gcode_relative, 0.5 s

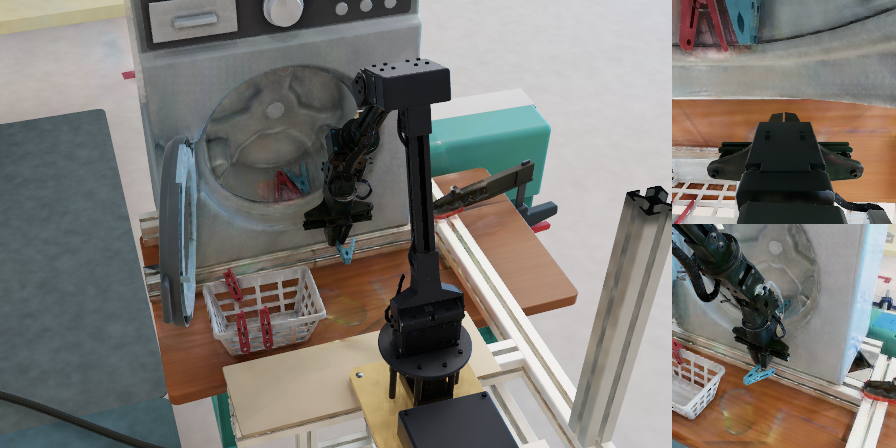R 313 12 77, 21 5 -98, 1 -100 -5, 2. Camera -645 296 915, 74 -22 -63, -29 -96 0

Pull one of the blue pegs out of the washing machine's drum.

G91 G1 X-3.8 Y-9.4 Z-25.9 A-1.3 B1.7 C-0.9 S0.0
